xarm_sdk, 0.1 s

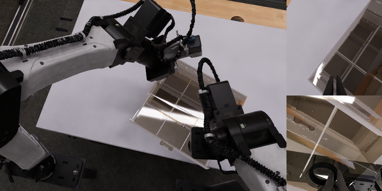R 127 -174 97, 5 1 -100, 16 -99 0, 6. L 313 -63 119, 19 -59 -78, -96 -30 -1, 5. Camera 14 -40 709, 33 7 -94, 20 -98 0
right.set_servo_cartesian([126.7, -174.0, 97.4, -180.0, -3.0, 9.2])
right.set_gripper_position(54)
left.set_servo_cartesian([313.5, -63.1, 118.5, -179.2, -38.7, -73.3])
left.set_gripper_position(49)

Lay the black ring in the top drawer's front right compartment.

right.set_servo_cartesian([124.6, -172.3, 90.2, -179.9, -1.1, 9.3])
right.set_gripper_position(0)
left.set_servo_cartesian([309.0, -53.6, 107.7, -180.9, -35.8, -71.3])
left.set_gripper_position(56)
